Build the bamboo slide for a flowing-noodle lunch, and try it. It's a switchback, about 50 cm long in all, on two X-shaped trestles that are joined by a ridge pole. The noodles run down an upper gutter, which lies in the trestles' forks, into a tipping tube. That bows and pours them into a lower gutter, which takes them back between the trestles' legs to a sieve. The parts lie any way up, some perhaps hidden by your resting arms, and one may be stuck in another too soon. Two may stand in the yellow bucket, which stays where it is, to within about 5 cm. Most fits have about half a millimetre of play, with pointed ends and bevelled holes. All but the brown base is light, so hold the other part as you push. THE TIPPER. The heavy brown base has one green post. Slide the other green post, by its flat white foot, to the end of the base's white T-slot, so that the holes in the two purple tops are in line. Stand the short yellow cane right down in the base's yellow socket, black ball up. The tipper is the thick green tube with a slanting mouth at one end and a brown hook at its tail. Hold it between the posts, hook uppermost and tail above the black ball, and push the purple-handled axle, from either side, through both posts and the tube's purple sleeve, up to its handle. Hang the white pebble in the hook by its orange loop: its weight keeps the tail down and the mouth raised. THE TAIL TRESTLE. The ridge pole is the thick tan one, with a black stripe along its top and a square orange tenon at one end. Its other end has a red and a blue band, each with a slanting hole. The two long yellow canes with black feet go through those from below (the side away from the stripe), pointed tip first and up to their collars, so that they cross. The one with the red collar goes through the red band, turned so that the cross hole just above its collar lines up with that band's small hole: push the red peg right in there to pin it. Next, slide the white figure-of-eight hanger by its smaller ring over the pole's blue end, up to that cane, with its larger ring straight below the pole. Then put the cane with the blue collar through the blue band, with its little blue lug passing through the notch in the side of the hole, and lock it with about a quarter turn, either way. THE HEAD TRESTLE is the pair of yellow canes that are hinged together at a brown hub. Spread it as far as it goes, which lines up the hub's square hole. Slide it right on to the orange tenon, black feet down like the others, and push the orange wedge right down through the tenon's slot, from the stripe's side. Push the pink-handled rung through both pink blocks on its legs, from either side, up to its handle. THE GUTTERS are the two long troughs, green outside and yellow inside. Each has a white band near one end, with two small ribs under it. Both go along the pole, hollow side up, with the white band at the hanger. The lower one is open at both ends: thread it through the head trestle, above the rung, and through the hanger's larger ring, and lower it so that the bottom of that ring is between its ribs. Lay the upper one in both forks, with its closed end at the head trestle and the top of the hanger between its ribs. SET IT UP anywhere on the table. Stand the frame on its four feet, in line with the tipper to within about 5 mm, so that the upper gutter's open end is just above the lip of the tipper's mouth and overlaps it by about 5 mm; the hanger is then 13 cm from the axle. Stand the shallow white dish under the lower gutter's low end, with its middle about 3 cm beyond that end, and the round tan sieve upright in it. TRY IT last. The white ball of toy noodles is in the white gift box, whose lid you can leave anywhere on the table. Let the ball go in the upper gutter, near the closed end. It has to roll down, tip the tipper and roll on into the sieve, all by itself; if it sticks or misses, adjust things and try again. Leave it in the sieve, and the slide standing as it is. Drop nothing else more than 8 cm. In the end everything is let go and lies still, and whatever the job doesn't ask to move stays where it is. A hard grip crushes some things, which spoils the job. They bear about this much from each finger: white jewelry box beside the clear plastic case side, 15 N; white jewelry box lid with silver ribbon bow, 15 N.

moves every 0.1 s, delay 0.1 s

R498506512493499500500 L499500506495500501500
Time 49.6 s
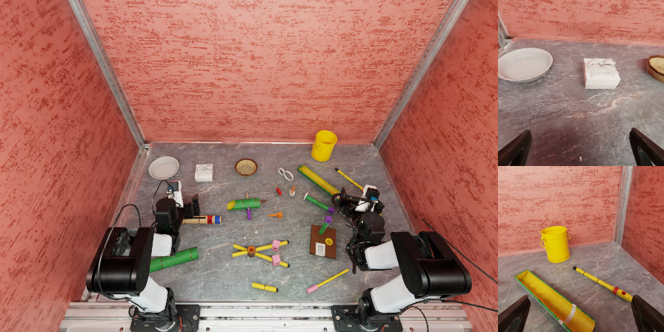C551 R599686374520507598598505479094 L438703379501538593600494502095

R497512524486498499500 L499499511490500501500
R495513531480496499500 L500494514486500501500
R494512530478495499500 L500489513485500502500
R493514521474495499500 L500488505482500502500
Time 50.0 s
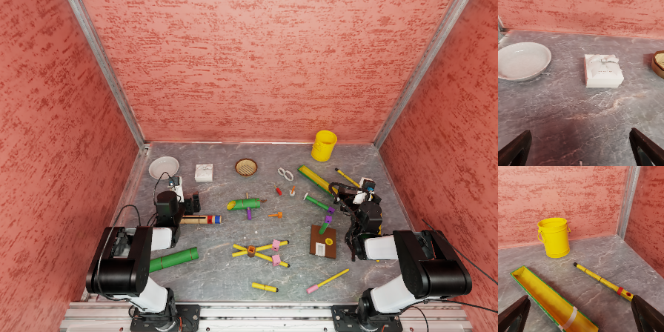C551 R599687382519517597598502480094 L438702383500546589600494502095

R494517514472495499500 L498492498480500503500
R494514505471495500500 L498491490479500503500
R494511499471495500500 L498489485478501503500
R494506490471495500500 L499485479478501503500
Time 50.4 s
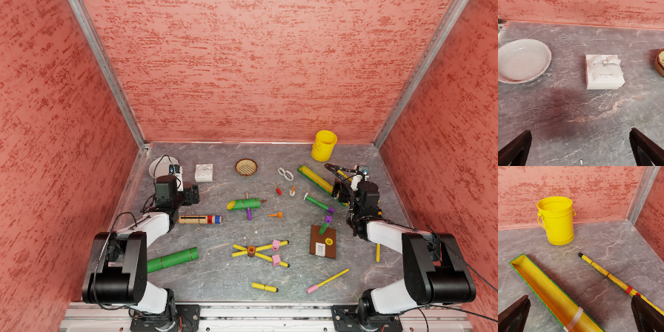C551 R596689388514543589599498485094 L437697384500562578600496503095

R494501485471495501500 L499480476479501503500
R494496476471495501500 L498478469479501503500
R494493469471494502500 L498476464479501503500
R495489460471495502500 L498474458479501503500
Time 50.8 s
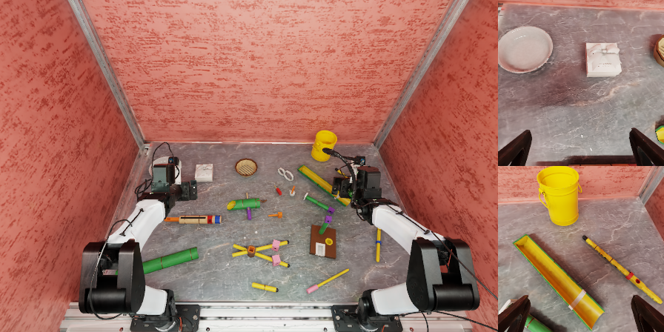C551 R595687386511561578599496489094 L437691380499573568600498503095

R495487453471495502500 L498473454479501503500
R494485448472495502500 L498475453480501503500
R495484446474496503500 L499478455482501502500
R496486449477496503500 L499482459485501502500
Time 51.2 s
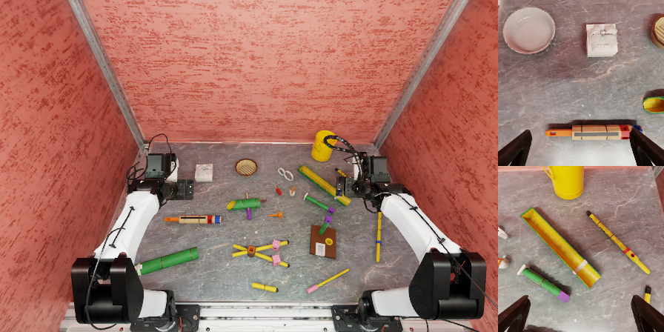C551 R593680375506580559600496495094 L437681369499585553600500502095

R496488455481497502500 L499486464488501502500
R496490461485497502500 L499487470491501502500
R497490467488498502500 L499486477493500502500
R497488473491498502500 L499486482495500502500
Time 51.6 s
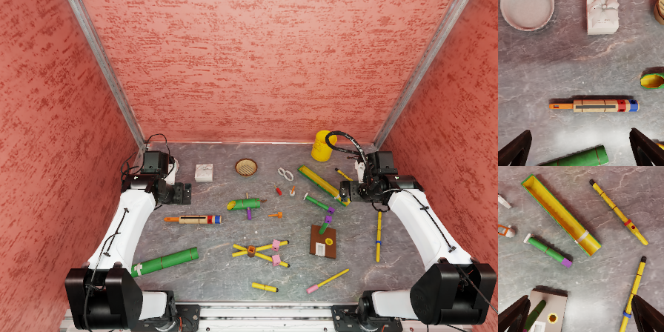C551 R592678365504588547600497496094 L437679362498590544600501502095

R498487479494498501500 L499486485497501502500
R498487483496498501500 L499488487
R498488485497498501500 L500488488498501501500
R498487486497498501500 L500486490
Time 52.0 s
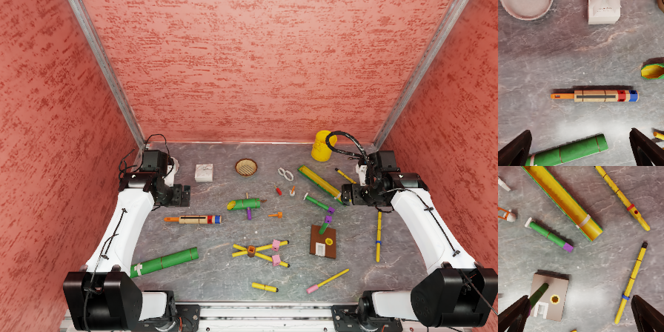C551 R592676360503592540600498497094 L437677358498592539600502502095

R498486487497498501500 L500486491
R499487489 L499487492500501501500
R499489491 L500488493
R499491493 L500489495
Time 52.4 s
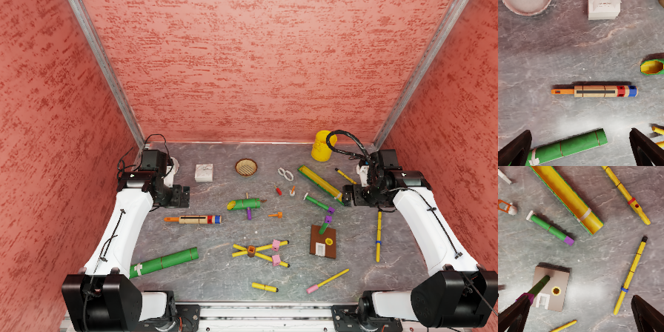C551 R591675357502593537600498498094 L437676356498593538600502501095

R499491495 L499490496
R499490496 L499491496
R499490497 L500490497
R500491498 L500491498
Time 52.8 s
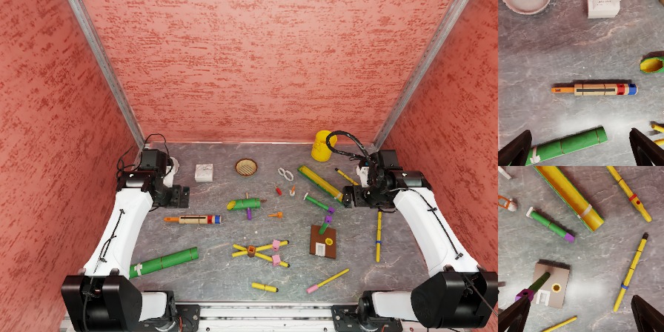C551 R591674356502593536600498499094 L437675356498593537600502501095

R500495499 L499494499
L500498499
hold
hold
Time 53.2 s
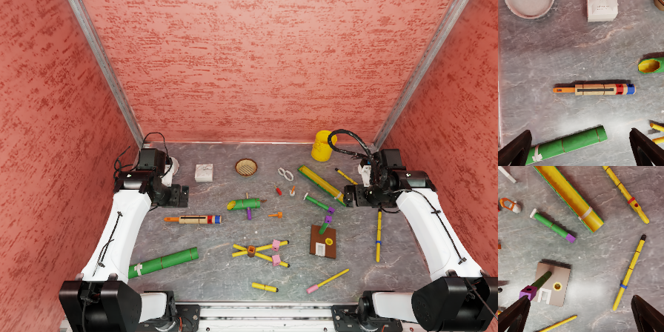C551 R591672356501593538600499499094 L437673355498592539600502501095

hold
hold
R497498500498495499500
R493495499497490498500
R490492498496484497500
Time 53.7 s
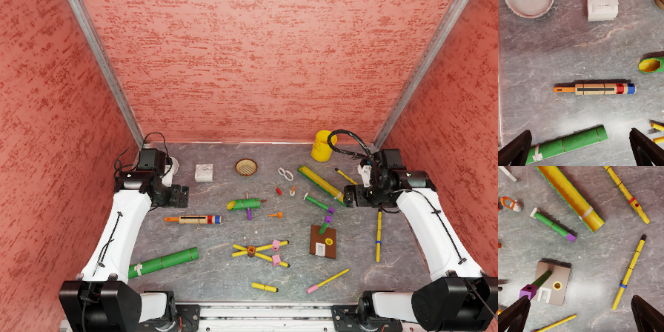C551 R591672356501593537600498501094 L437673355497592539600503501095

R489493497495481497500
R487495494493477497500
R485496493493475496500
R484498492492474496500
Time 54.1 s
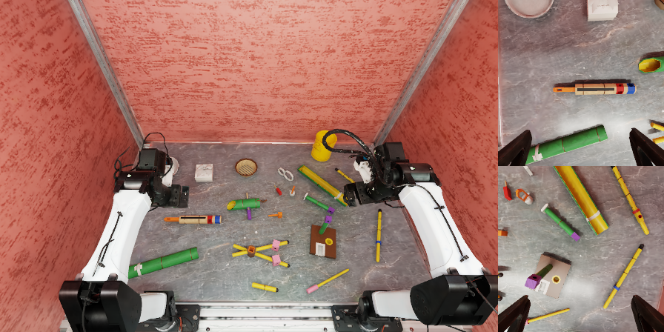C551 R589667356498593536598496518094 L437673355497592539600503501095

R483500491492473497500
R484503490492473497500
R485506490493473497500
R484508490493473498500
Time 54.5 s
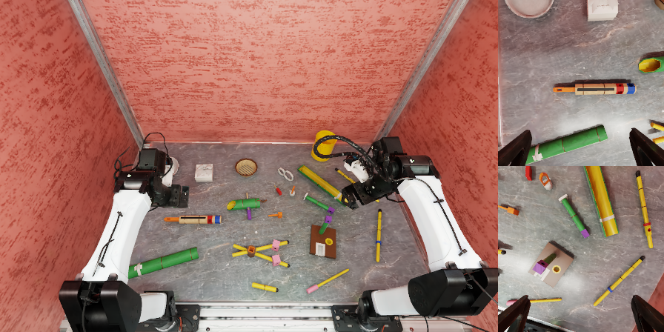C551 R585665355492595530589493545094 L437673355497592539600503501095

R484509490494473498500
R484510491494473499500
R484510490494473499500
R484509491494473500500
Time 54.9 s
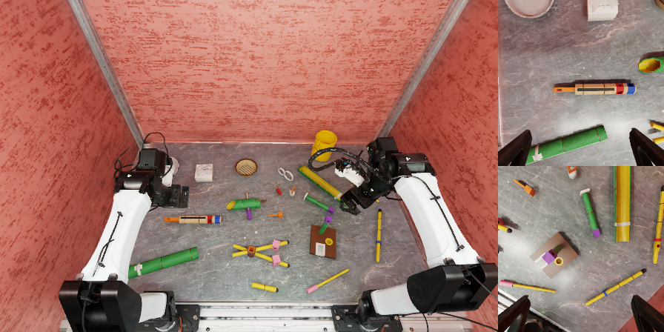C551 R582666353488596524577493563094 L437673355497592539600503501095

R484508491495472500500
R484508491495472500500
R483508490495472501500
R483508490495473501500
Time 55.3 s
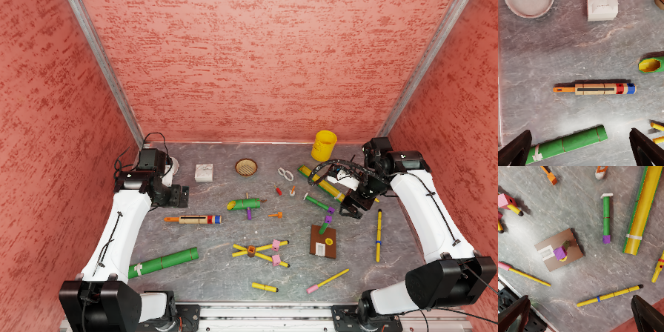C551 R578667352484597518558495581094 L437673355497592539600503501095

R484508489495473502500
R484510489496473502493
R484512489496474502493
R487518491496481502460
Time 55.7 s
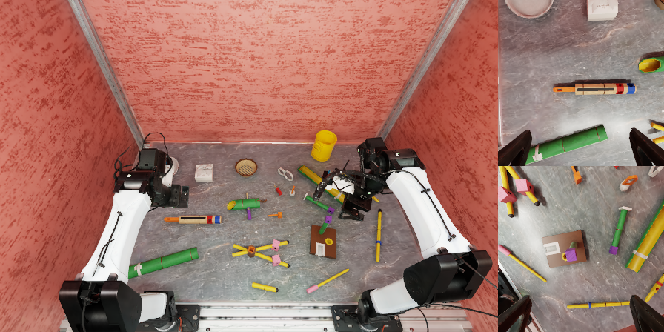C551 R574668350480597513536495593090 L437673355497592539600503501095

R491523492495487502460
R494526493494493502471
R494523495496495502490
R495519497497497502500
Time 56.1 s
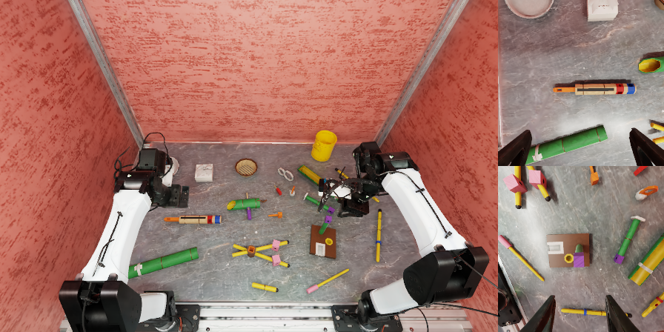C551 R573673349478597508525497597043 L437673355497592539600503501095

R495517497497497502500
R495515497498498501500
R495515496497498501500
R495515495497498501500
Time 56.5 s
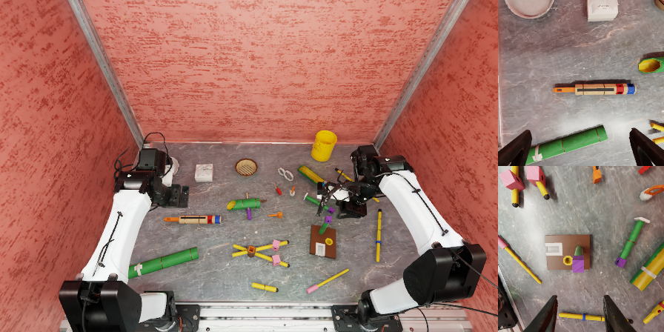C551 R572677349477597508523498597041 L437673355497592539600503501095

R495512495497498501500
R496509495497499501500
R496507495497499501500
R496507494497499501500
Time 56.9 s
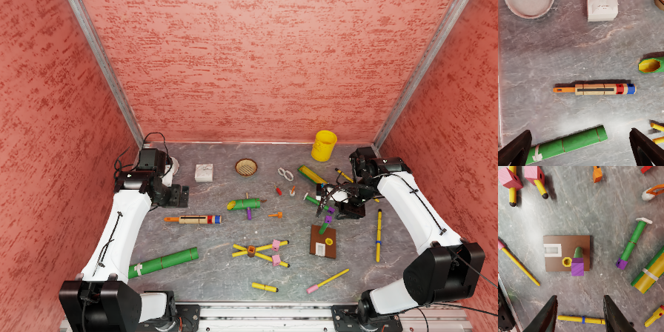C551 R572678350477597508522497597041 L437673355497592539600503501095

R496507494497499501500
R496507493497499501500
R497505494497499501500
R497502496
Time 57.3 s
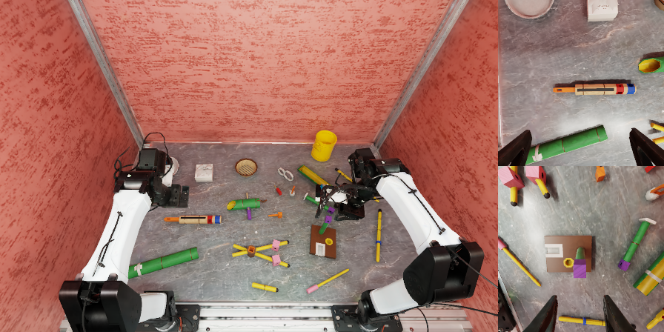C551 R572679349477597506522499598041 L437673355497592539600503501095

R498501498
R499501498
hold
hold
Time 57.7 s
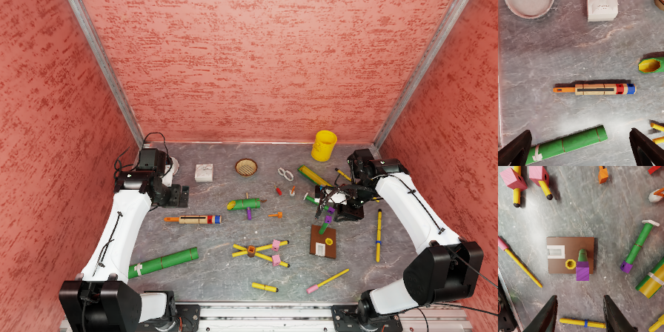C551 R571680348476597505521500598041 L437673355497592539600503501095

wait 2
R498509501
R496518502
R494523503
R494521506
R495516509504502501500
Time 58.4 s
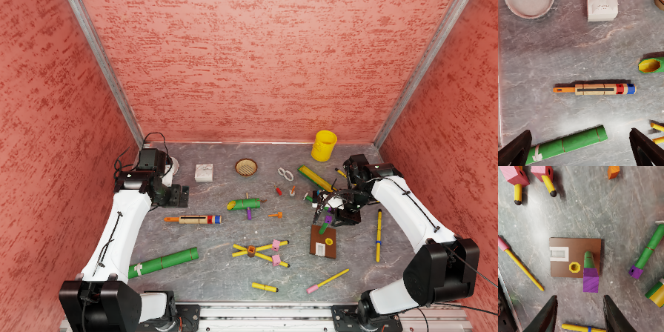C551 R570685347477597502520503598041 L437673355497592539600503501095

R497510509504502501500
R497508509503502501500
R497506508503502501500
R496507507
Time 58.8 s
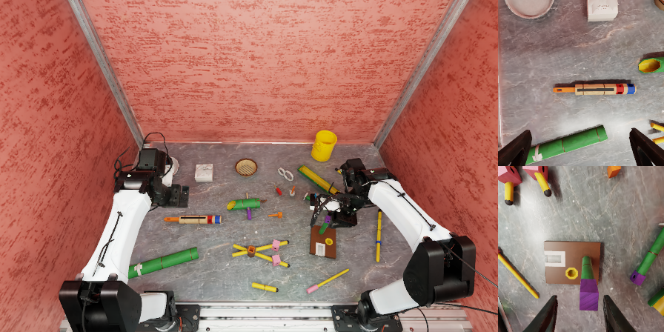C551 R569690348476597504520501598041 L437673355497592539600503501095

R497509505
R497508506
R497509505
R497506505
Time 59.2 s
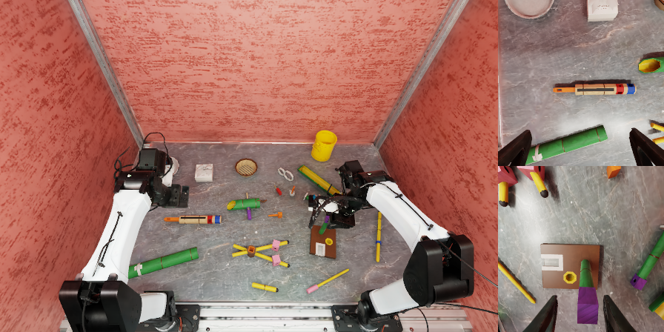C551 R569692348476597505520500598041 L437673355497592539600503501095

R498505505
R499503505
R499502504501502500481
R499502503500502500481
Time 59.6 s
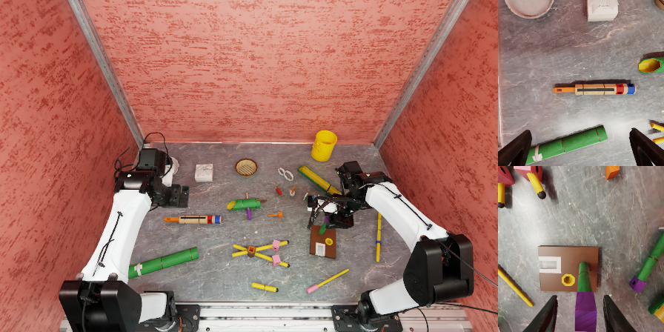C551 R568693349476597506520499598032 L437673355497592539600503501095

R500502502500502500490
R500502502
R500502501
hold
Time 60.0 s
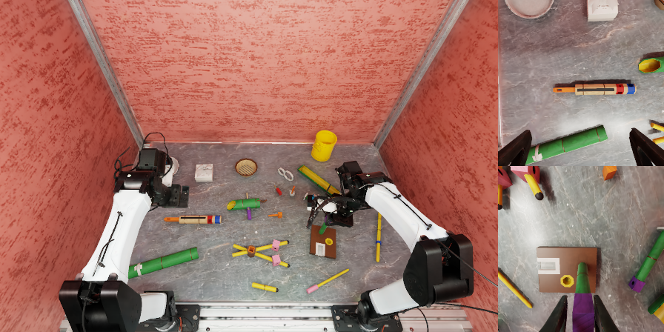C551 R568693349475597507521499598022 L437673355497592539600503501095

R500502500499500499493
R500501500500500499493
hold
hold
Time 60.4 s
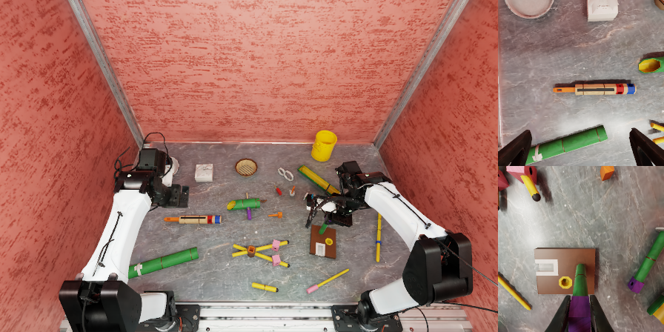C551 R568693350476597507522498598016 L437673355497592539600503501095

hold
R501500498
R501500499499499500484
R501500499500499500484
R501500499500499500485
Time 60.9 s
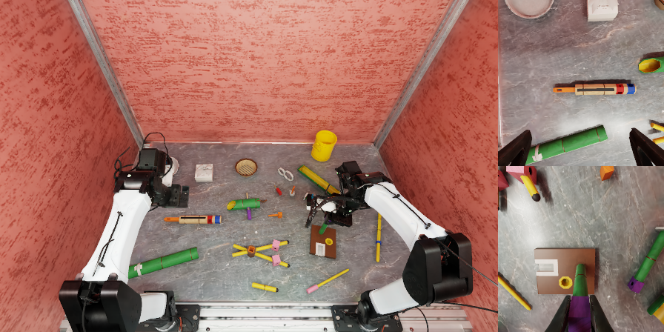C551 R568693350476597507522498598016 L437673355497592539600503501095

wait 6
R499490501
R497481502
R496472503500498500490
R495463504
R484461514502497501490
